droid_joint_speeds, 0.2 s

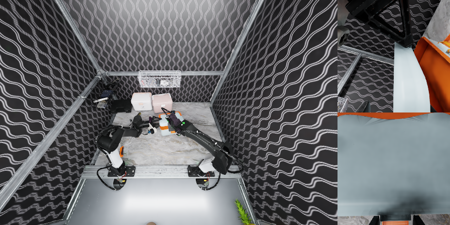R joints 44 82 71 -45 20 27, 306 -93 194, 61 11 -78, 18 -98 0, 35. L joints -22 105 44 62 58 71, 339 14 187, 18 -98 0, -30 -6 -95, 55. Camera -119 -57 879, 63 0 -78, 0 -100 0

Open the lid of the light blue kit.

[0.04, -0.15, -0.10, -0.02, -0.08, -0.20, 0.53, 0.05, -0.08, 0.25, -0.37, 0.08, -0.59, 0.48]
